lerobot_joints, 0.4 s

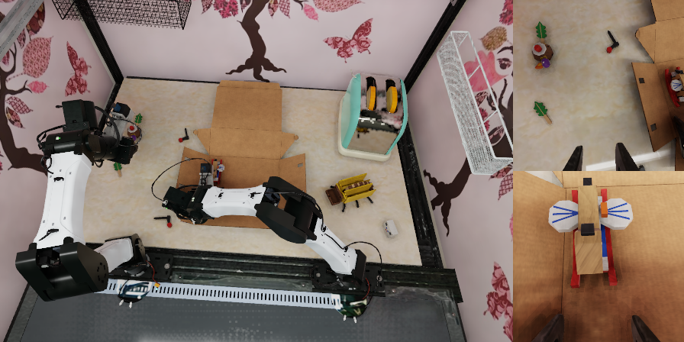R joints 74 132 96 -40 42 65, 240 118 23, 70 -2 -72, 4 -100 7, 53. L joints 16 63 63 -58 15 23, 271 331 213, 56 -13 -82, -22 -97 0, 26. Camera -184 -35 915, 50 1 -87, 6 -100 2
{"right_j1.pos": 73.6, "right_j2.pos": 132.0, "right_j3.pos": 95.6, "right_j4.pos": -40.3, "right_j5.pos": 42.5, "right_j6.pos": 65.1, "right_grip.pos": 58, "left_j1.pos": 15.5, "left_j2.pos": 62.6, "left_j3.pos": 63.1, "left_j4.pos": -58.5, "left_j5.pos": 15.1, "left_j6.pos": 22.9, "left_grip.pos": 29}

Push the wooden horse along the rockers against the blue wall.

{"right_j1.pos": 73.7, "right_j2.pos": 130.0, "right_j3.pos": 96.2, "right_j4.pos": -43.8, "right_j5.pos": 44.2, "right_j6.pos": 66.8, "right_grip.pos": 59, "left_j1.pos": 15.5, "left_j2.pos": 62.6, "left_j3.pos": 63.1, "left_j4.pos": -58.5, "left_j5.pos": 15.1, "left_j6.pos": 22.9, "left_grip.pos": 28}
